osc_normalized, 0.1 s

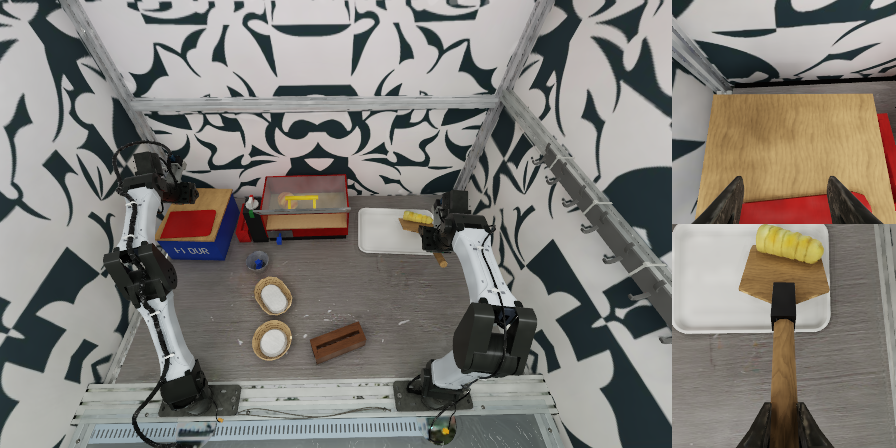R 367 -347 182, 45 -3 -89, -8 -100 0, 19. L 578 441 194, 65 -2 -76, -5 -100 -2, 59. Camera -120 -47 884, 63 -1 -78, -2 -100 0

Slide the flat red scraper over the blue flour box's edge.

[0.007, 0.002, 0.008, 0.005, 0.016, 0.004, 1.00, 0.000, 0.000, 0.000, 0.007, 0.000, -0.001, -0.30]
